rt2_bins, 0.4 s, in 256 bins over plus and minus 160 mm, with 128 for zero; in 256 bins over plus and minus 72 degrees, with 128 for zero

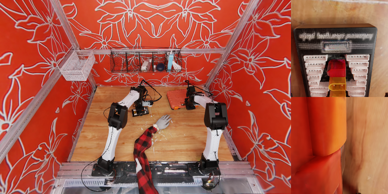R 476 -314 20, 28 -12 -95, -96 -11 -27, 34. L 433 110 33, 1 -6 -100, -98 -21 0, 93. Camera -126 65 882, 64 0 -77, -1 -100 0

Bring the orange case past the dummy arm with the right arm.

0 128 126 124 130 121 128 163 128 128 118 128 128 128 0
